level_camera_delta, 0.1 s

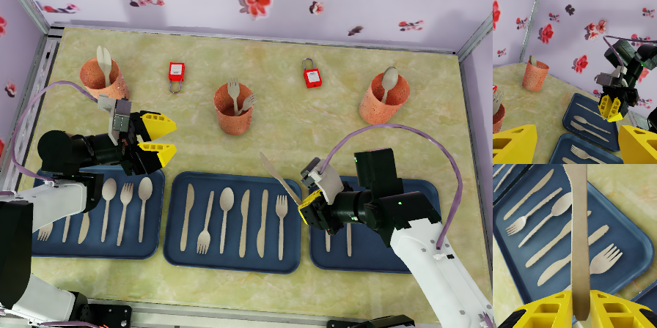R 130 755 183, -63 76 19, 61 33 72, 12. L -134 651 289, 98 -8 15, 11 -38 -92, 57. Camera 879, 1 94 34, 100 -1 0

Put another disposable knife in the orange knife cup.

R466478523514475522488 L533490505515507497501
